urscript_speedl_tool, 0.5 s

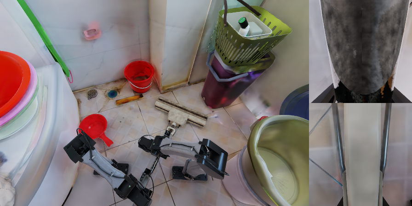R 45 903 251, 16 95 28, 89 -1 -45, 32. L -61 914 21, 23 97 -7, 87 -24 -42, 70. Camera 957, 0 84 55, 100 0 0

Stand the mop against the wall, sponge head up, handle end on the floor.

speedl(in_tool([0.000, -0.001, 0.002, 0.00, 0.00, 0.00]), a=5) # right
rq_move(255) # right
speedl(in_tool([0.000, -0.001, 0.000, 0.00, 0.00, 0.00]), a=5) # left
rq_move(233) # left
